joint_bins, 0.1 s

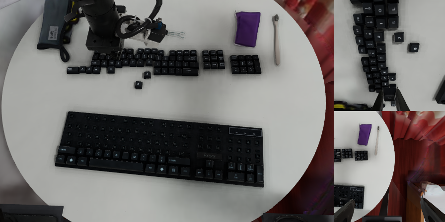R joints -13 79 98 -84 -7 -10, 280 -354 295, 45 2 -89, -1 -100 -3, 92. L joints -27 122 103 -69 0 65, 379 121 79, 6 -2 -100, -100 3 -6, 16. Camera 26 -13 535, 42 3 -91, 3 -100 -2

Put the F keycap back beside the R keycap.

128 128 128 128 128 128 255 127 131 130 128 128 127 37
